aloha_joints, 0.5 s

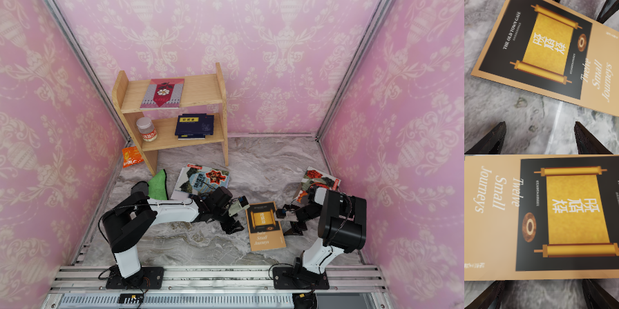R joints -18 97 43 -53 -34 -118, 201 -275 14, -6 60 -79, 100 9 -1, 76. L joints -53 106 57 -6 21 5, 207 -79 32, 3 -64 -77, -91 -34 24, 73. Camera -123 -57 885, 64 0 -77, 0 -100 0
[-0.931, 1.858, 0.999, -0.104, 0.360, 0.084, 0.80, -0.315, 1.686, 0.754, -0.933, -0.597, -2.066, 0.84]

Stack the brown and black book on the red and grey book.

[-0.992, 1.935, 1.017, -0.100, 0.214, 0.357, 0.94, -0.300, 1.710, 0.729, -0.903, -0.563, -2.056, 0.84]
